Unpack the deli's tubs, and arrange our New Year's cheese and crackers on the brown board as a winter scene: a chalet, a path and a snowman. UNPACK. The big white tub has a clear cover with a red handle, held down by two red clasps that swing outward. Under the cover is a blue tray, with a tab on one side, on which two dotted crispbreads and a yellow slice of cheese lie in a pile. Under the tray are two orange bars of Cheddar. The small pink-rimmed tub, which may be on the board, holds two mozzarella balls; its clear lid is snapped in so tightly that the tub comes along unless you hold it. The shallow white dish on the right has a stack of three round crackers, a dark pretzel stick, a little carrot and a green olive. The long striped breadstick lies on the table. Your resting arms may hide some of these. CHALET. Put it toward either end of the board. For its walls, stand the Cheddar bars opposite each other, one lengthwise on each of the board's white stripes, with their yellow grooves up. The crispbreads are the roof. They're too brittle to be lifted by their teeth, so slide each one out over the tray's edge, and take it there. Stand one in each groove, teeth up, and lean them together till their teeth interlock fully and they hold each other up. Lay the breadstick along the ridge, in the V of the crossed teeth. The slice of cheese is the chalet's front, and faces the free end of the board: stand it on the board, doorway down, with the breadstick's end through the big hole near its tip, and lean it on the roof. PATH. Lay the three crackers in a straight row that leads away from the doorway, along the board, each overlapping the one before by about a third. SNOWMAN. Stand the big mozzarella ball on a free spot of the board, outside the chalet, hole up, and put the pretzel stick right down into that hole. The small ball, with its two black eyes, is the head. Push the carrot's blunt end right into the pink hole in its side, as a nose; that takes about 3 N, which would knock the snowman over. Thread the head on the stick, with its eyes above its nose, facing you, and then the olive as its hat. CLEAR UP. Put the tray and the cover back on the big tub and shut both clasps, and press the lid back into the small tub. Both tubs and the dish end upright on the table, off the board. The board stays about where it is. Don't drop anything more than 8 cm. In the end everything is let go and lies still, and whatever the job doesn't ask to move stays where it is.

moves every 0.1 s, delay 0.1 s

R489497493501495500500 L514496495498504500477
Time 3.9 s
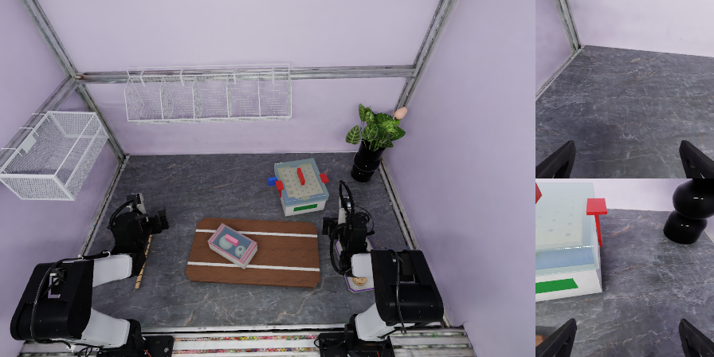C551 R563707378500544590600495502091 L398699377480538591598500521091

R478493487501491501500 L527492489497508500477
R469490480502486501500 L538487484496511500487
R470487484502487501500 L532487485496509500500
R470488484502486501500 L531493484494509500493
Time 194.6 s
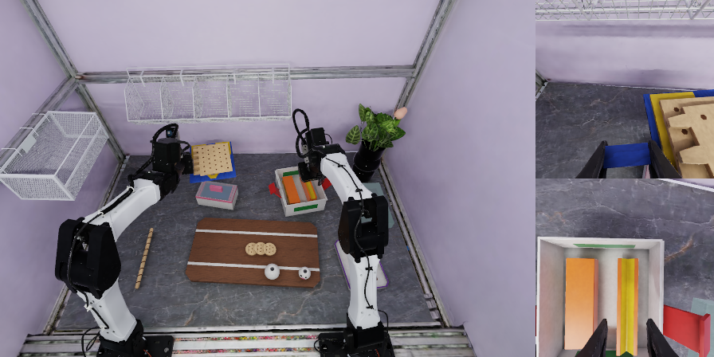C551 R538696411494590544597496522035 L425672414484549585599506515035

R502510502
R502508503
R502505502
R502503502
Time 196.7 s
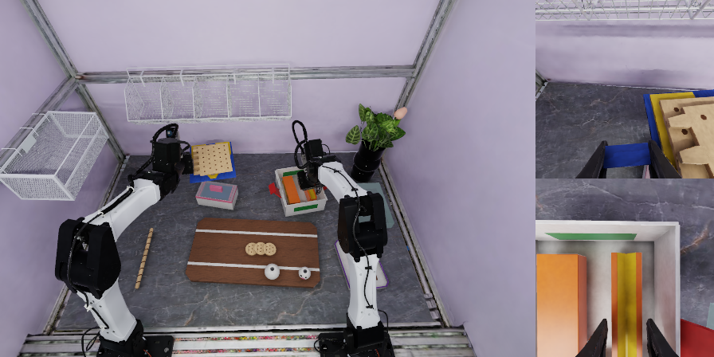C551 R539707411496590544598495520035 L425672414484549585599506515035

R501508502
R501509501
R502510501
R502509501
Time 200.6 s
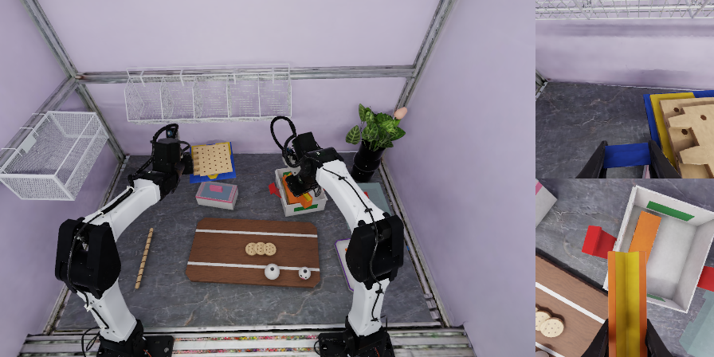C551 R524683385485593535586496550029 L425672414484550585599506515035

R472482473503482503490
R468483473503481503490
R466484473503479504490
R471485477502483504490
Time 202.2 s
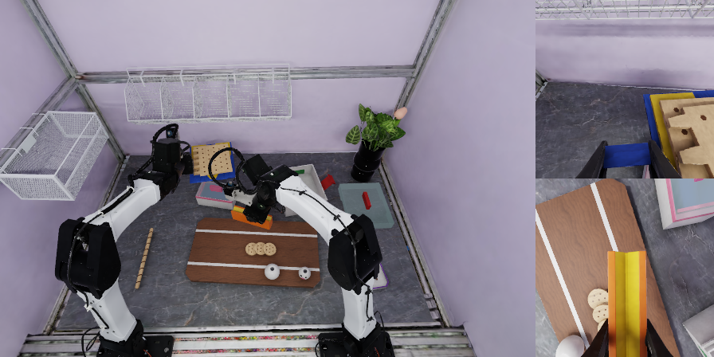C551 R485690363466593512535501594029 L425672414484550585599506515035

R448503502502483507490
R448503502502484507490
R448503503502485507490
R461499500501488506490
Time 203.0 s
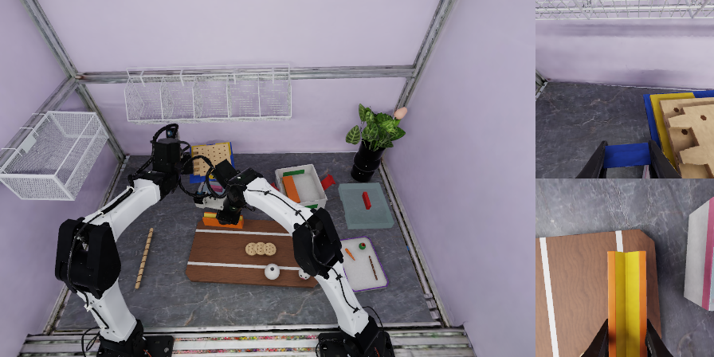C551 R461700366460591505512500599029 L425672414484550585599506515035

R483509493499493503490
R487506495499495504490
R488500497500496505490
R489502497500497505490
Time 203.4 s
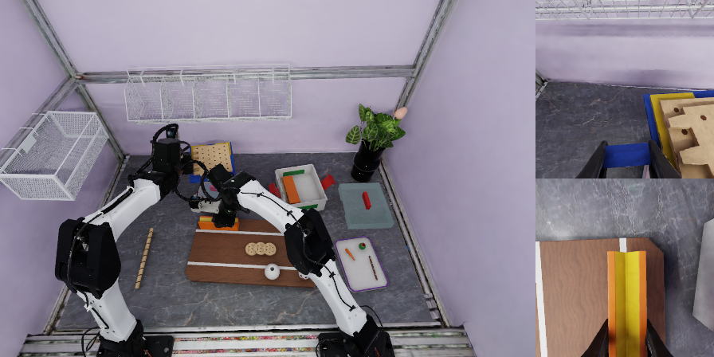C551 R458705366460592503508501600029 L425672414484550585599506515035

R491505496499497504490
R492507495499497503490
R491505496499497504490
R491506496500497504490
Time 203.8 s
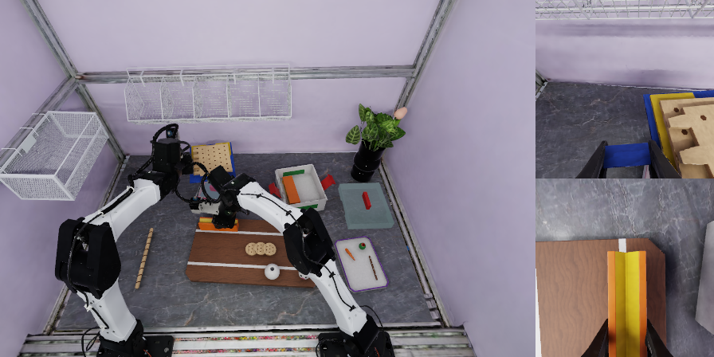C551 R458707366459591503507500600029 L425672414484550585599506515035

R491506496499497504490
R492503496499497504490
R491498496500497504490
R491497496500497504490
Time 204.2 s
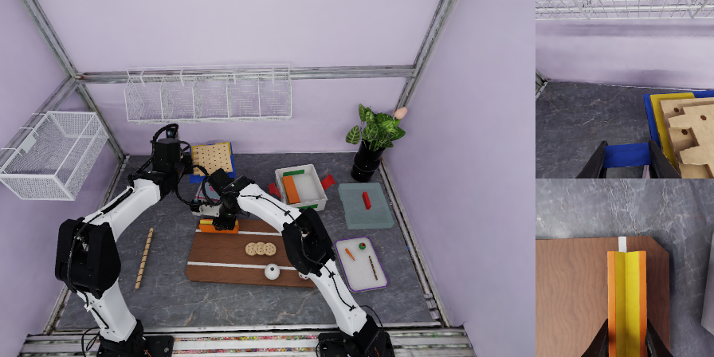C551 R457710366459591502507501600029 L425672414484550585599506515035

R492496496499497504490
R492495495499497504490
R492495495499497503490
R493496496500498503490
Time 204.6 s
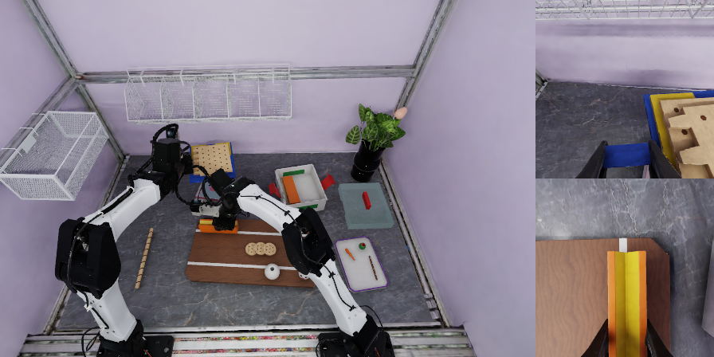C551 R457710366458591502506501600029 L425672414484550585599506515035

R495496497
R496497499
R499498500
hold
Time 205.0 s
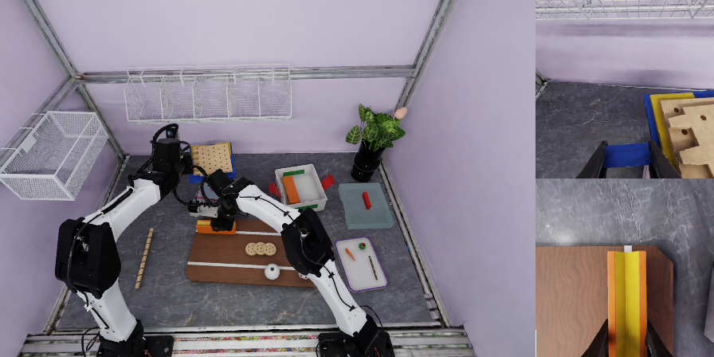C551 R455709365456590501505501600029 L425672414484550585599506515035

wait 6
R501498500
R501498501
R501498501
R500496501
R500496501
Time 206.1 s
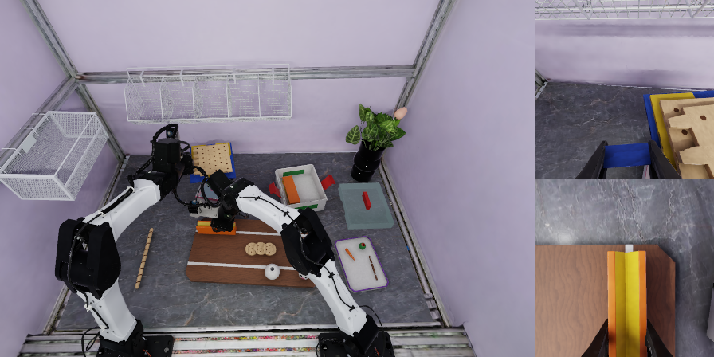C551 R455710365457590501505502600029 L425672414484550585599506515035

R500496501
R500496501
R500496501
R500500501
R500503501502501500490
R500506501
R500505501
R499501502
R498499503503501501490
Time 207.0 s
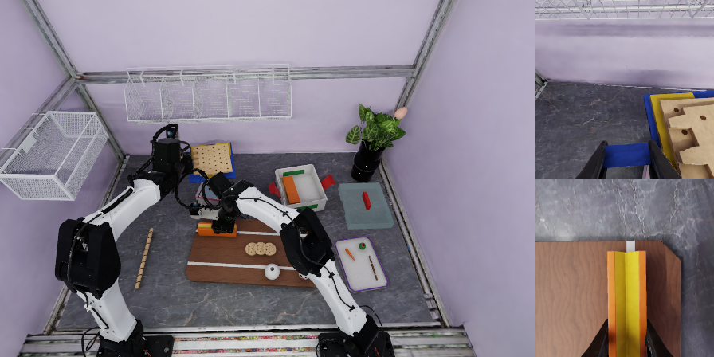C551 R456713365457590500505502600029 L425672414484550585599506515035

R499501502
R500503501
hold
hold
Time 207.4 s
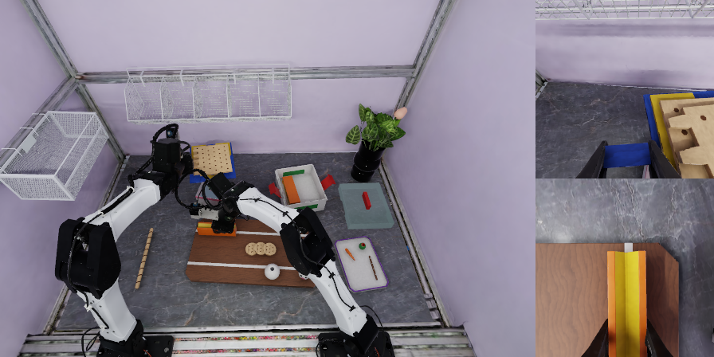C551 R455713365456590501505501600029 L425672414484550585599506515035

hold
hold
hold
hold
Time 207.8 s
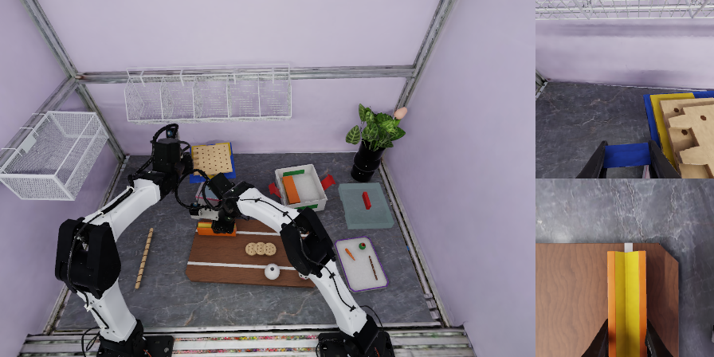C551 R455713365456590502505500600029 L425672414484550585599506515035

hold
hold
hold
hold
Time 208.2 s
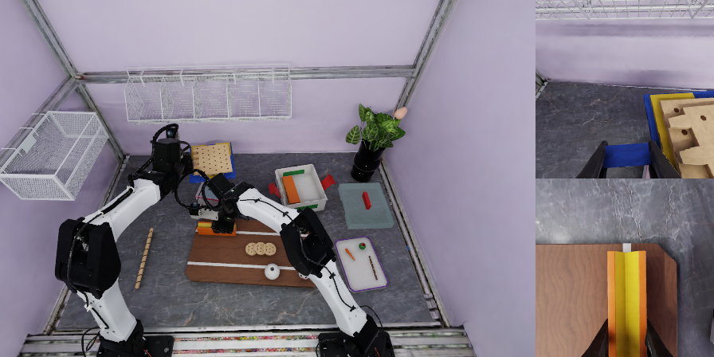C551 R455713365456590503505499600029 L425672414484550585599506515035

hold
R501501499500500499521
R501501499500500499521
R501501499500500499520
R501501498
R501501497
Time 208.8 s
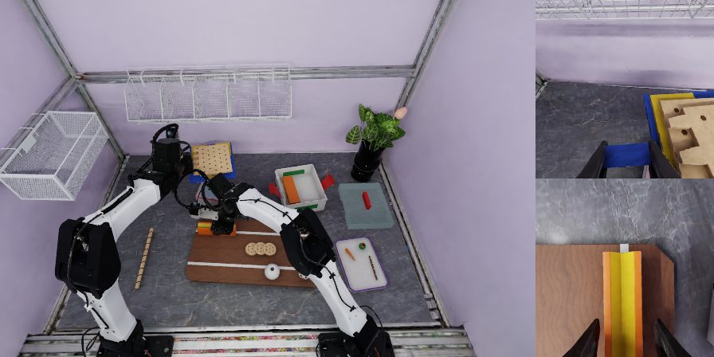C551 R455713366456590504506498600049 L425672414484550585599506515035

R501501497
R501501497
R501501498
R501501498
R501501498
R503484499
R505468499
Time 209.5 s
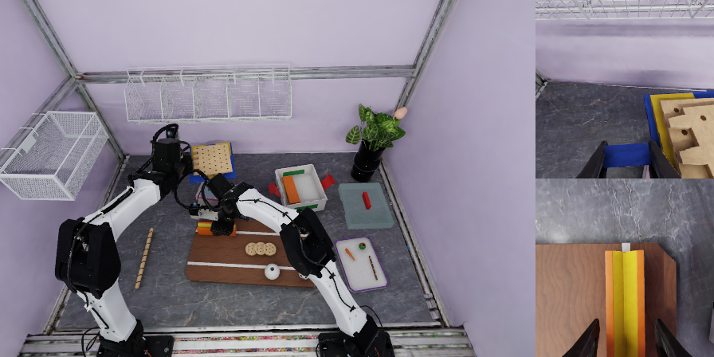C551 R456713365457590503505499600049 L425672414484550585599506515035

R509453500
R513443502
R525446501
R535454500
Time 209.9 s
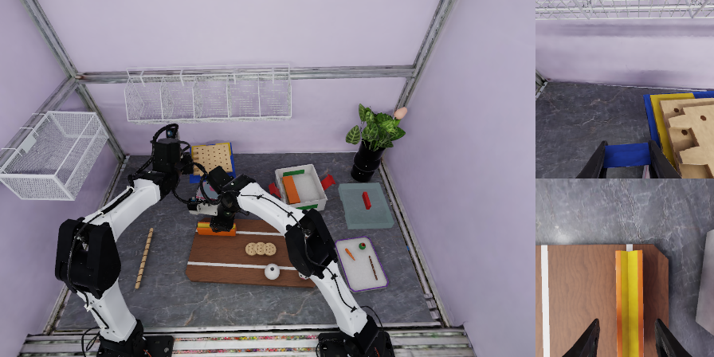C551 R457702364457590503505499600049 L425672414484550585599506515035

R542465503499502500500
R544475503498503500500
R541487507496508499500
R538493511494513499500
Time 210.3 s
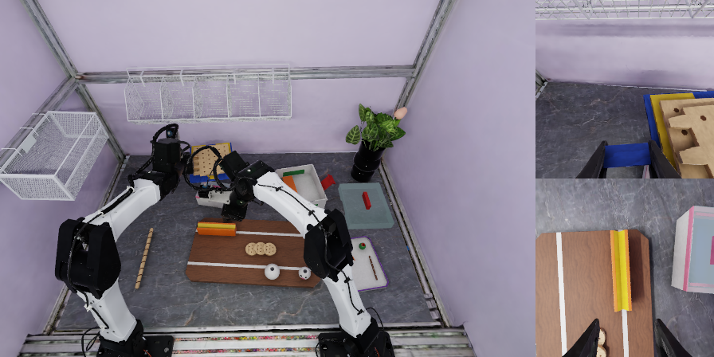C551 R469689366457590507510498599049 L425672414484550585599506515035

R535496518494518500500
R536497522493523500500
R537496524494525500500
R537494525494526500500
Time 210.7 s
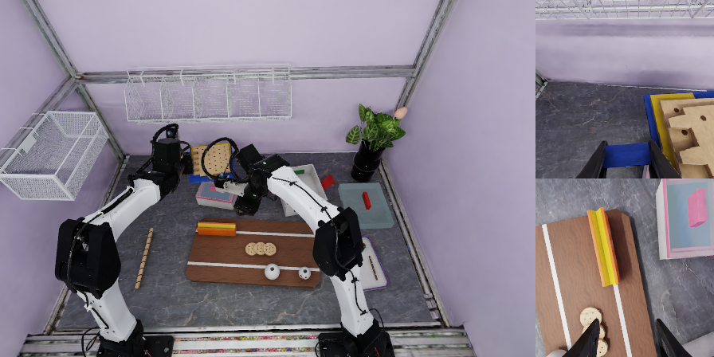C551 R478688370459591508524502597049 L425672414484550585599506515035

R537493526495527500500
R538492526495528500500
R538490527496528500500
R537488529497528500500
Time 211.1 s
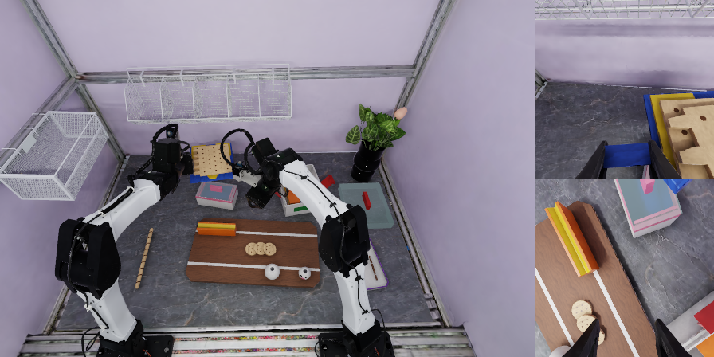C551 R491688378463592513551508586049 L425672414484550585599506515035

R537486530498528501500
R537489530497528501500
R538494529496528500500
R538498529496528500500
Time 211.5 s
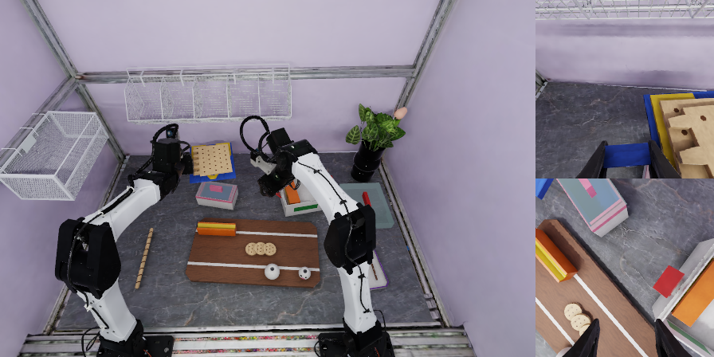C551 R502682386466592521572511569049 L425672414484550585599506515035

R537504529495528500500
R537510529493529500500
R538512530493529500500
R538510529493528500500
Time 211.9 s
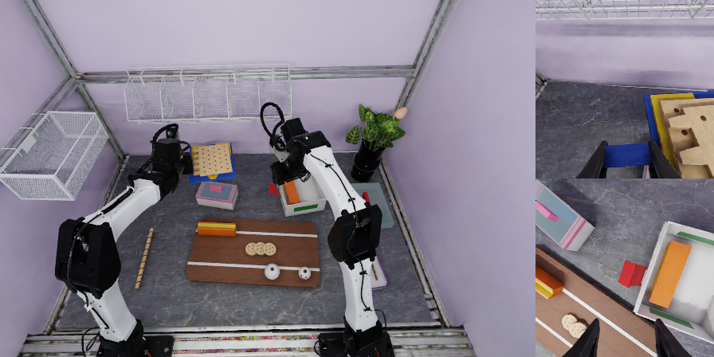C551 R512678393471592528587513547049 L425672414484550585599506515035

R533521525494524500500
R528533521495521500500
R518547514495514499500
R511548512498509499500
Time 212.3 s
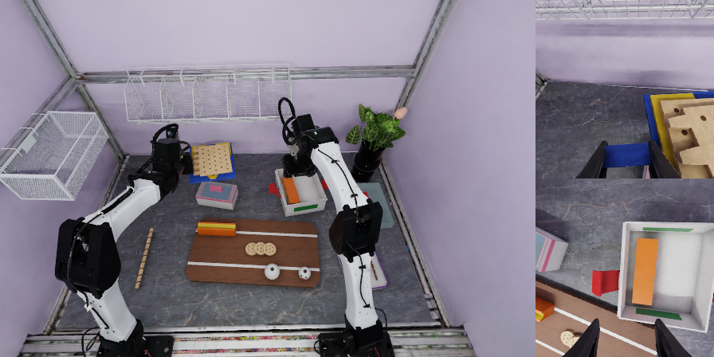C551 R521683398477593528595516525049 L425672414484550585599506515035

R506535514502505500500
R504520516506503501500
R503504518508502501500
R503501516508502501500
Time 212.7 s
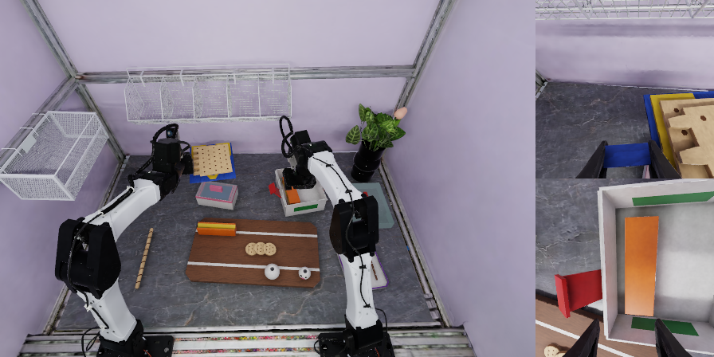C551 R522698398480595522597516520049 L425672414484550585599506515035

R504501514507502501500
R505505511506502500500
R505505511505502500500
R505504511505502500500
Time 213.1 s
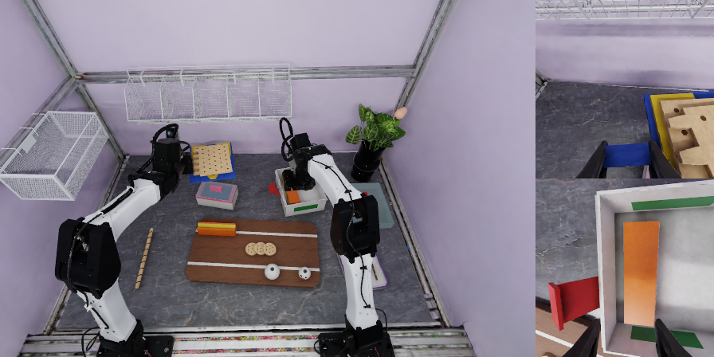C551 R522700399479595525597516520049 L425672414484550585599506515035

R504503511505502500500
R505504510504501500500
R505502509504501500500
R504499509504501500500
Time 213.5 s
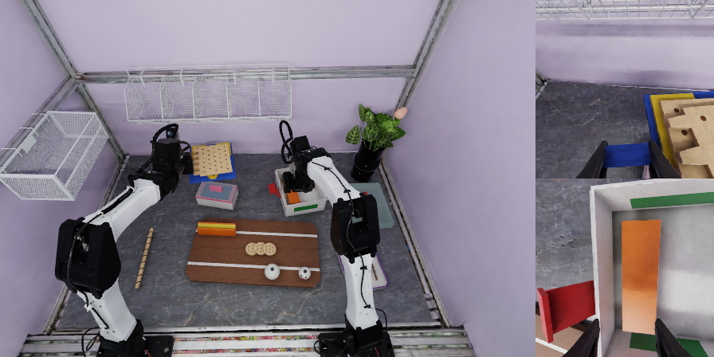C551 R522703399479594526597516520049 L425672414484550585599506515035

R505499509504501500500
R505497508504501500500
R505497508504501500500
R506497508503501500500
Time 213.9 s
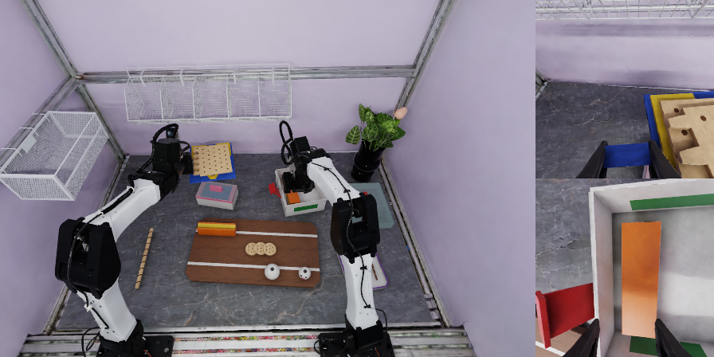C551 R522703400479594526597516520049 L425672414484550585599506515035

R505496507503501500500
R504496505
R502496504
R500497502
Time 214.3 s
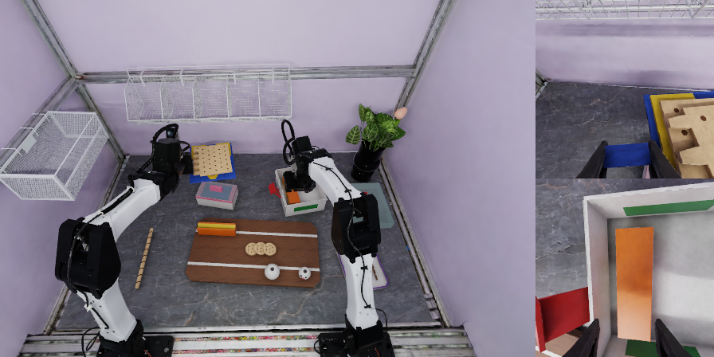C551 R523703401479593528597516519049 L425672414484550585599506515035

hold
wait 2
R500509501
R500517501
R500521500
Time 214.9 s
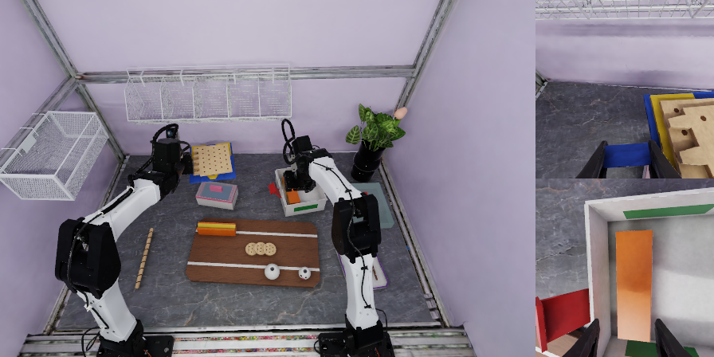C551 R523703402478593529597516519049 L425672414484550585599506515035

R501524498
R500521500
R500519501
R500515500
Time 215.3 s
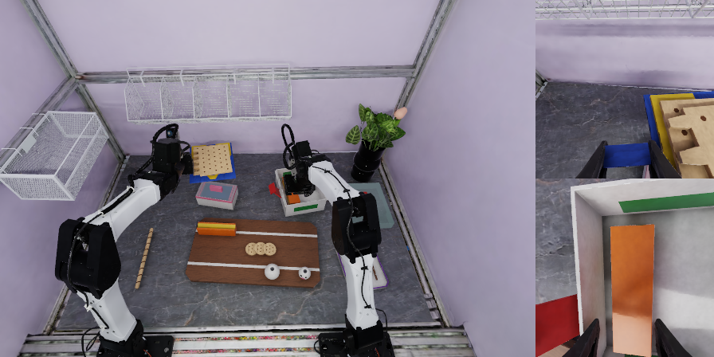C551 R523708401478593530597516519049 L425672414484550585599506515035

R500516499
R501518498
R501520498
R501521498
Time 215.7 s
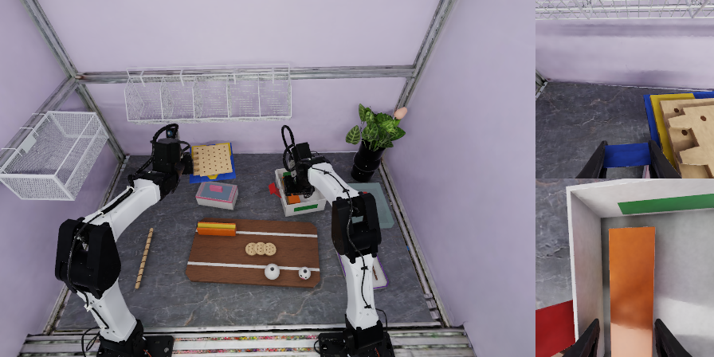C551 R523709402478593531597516520049 L425672414484550585599506515035

R501520497
R501519497
R501518496497499499500
R501516497497499499500
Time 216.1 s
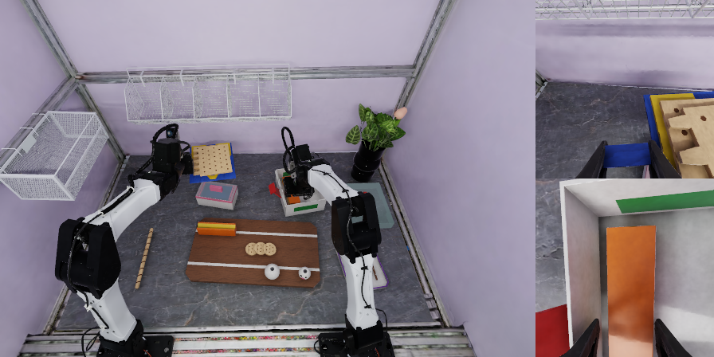C551 R523711402478592532597516520049 L425672414484550585599506515035

R501516496497500499500
R501516496497500499500
R501516495496500499500
R501514496497500499500
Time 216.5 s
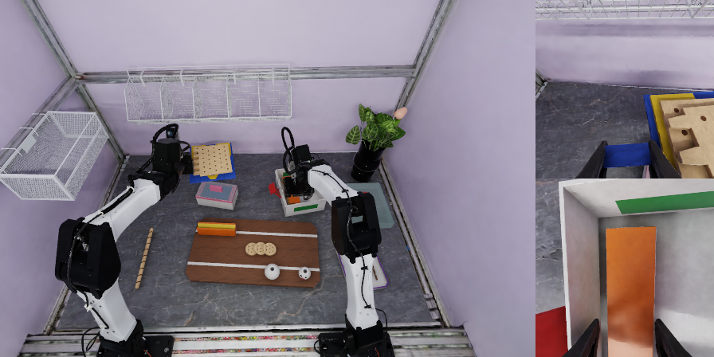C551 R523711402478592532597516520049 L425672414484550585599506515035

R501512497497500499500
R501511497
R500510498
R500507498
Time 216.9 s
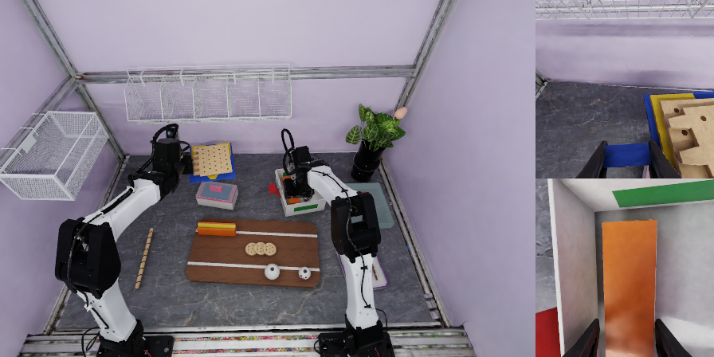C551 R523713402478593531597516520049 L425672414484550585599506515035

R500504499
hold
hold
hold
R499500499500499500460
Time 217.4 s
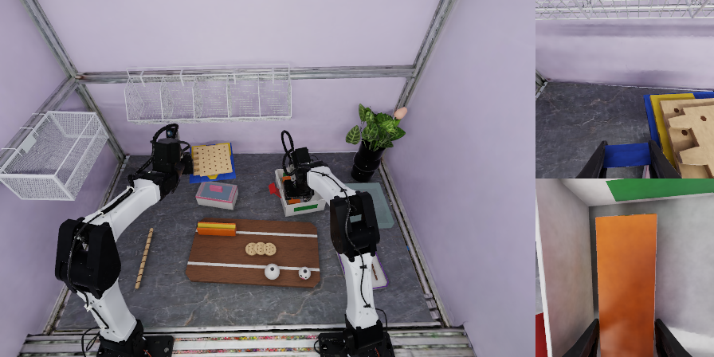C551 R523715402479593530597515519049 L425672414484550585599506515035

R500500499500499500460
R500500499500500500460
R500500499500500500460
R500500499500500500460
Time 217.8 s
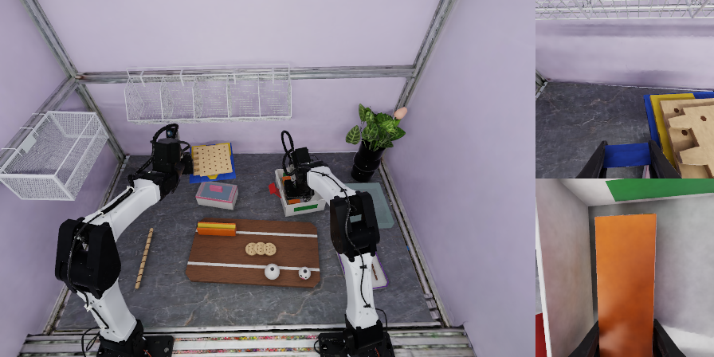C551 R523715402479593530597515519042 L425672414484550585599506515035

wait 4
R500485499
R501469499
R501451499
R501433501
R502423503504501501490
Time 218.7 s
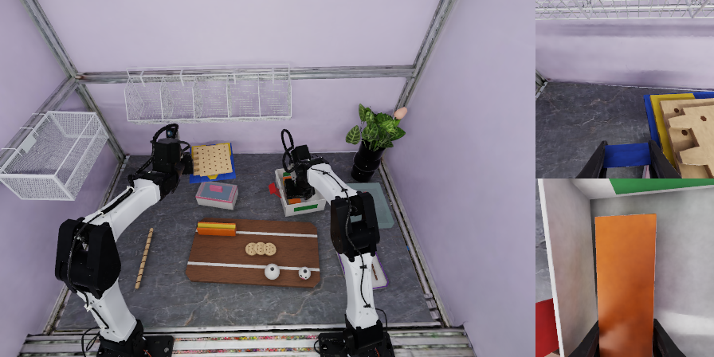C551 R524710400480594526597515519042 L425672414484550585599506515035

R504423498504501501490
R515432482502505500490
R525437469500509500490
R531442463501511500490
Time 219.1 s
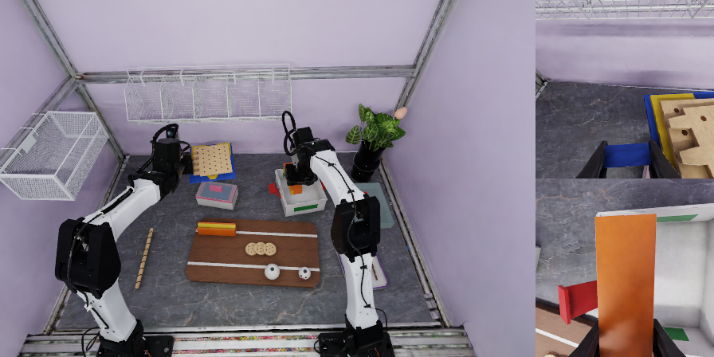C551 R524693400480594527597515518042 L425672414484550585599506515035

R532443464503513501490
R530449466505513501490
R529458467505513501490
R529466467505514501490
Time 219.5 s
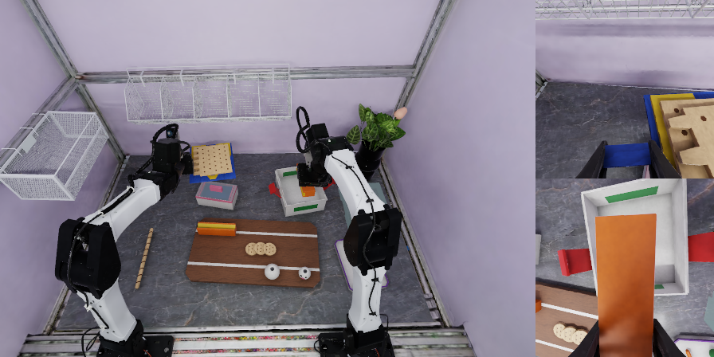C551 R534682388484595527599515508042 L425672414484550585599506515035

R531469467505515501490
R531472467506515501490
R531473468507515501490
R531476468507515501490
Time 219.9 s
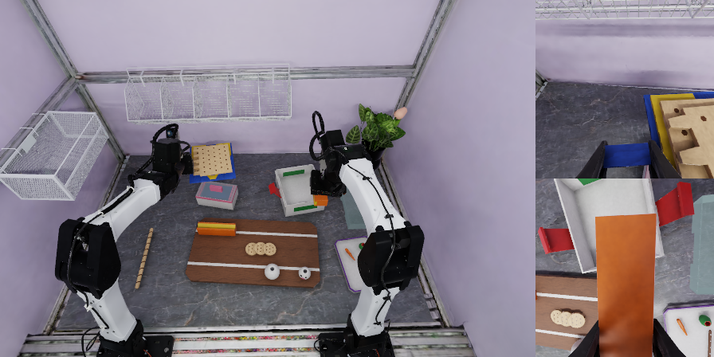C551 R542679378487595527599514498042 L425672414484550585599506515035

R522477482507511501490
R521485483508511501490
R522494481507511501490
R525501475506512501490
